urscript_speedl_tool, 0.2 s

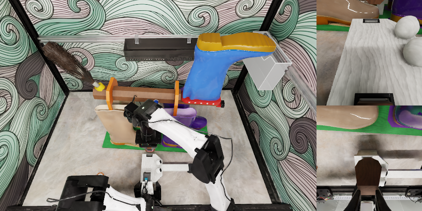R -49 716 363, -1 100 -4, 100 1 -1, 22. L -56 858 262, 0 49 87, 100 0 0, 67. Camera 888, -1 77 64, 100 1 0

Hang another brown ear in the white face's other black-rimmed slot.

speedl(in_tool([0.026, -0.003, 0.015, -0.01, -0.07, 0.01]), a=5) # right
rq_move(209) # right
speedl(in_tool([0.000, 0.000, 0.000, 0.00, 0.00, 0.00]), a=5) # left
rq_move(185) # left
